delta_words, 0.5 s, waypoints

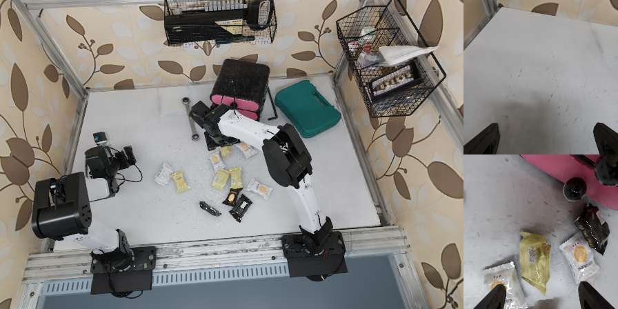R -37 881 566, 11 93 35, 97 -18 18, 66. L -436 899 534, -13 52 85, 97 -11 21, 90. Camera 969, -1 87 50, 100 1 0

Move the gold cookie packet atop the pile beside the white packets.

R down 50 away 9 tipaway 0 close 1
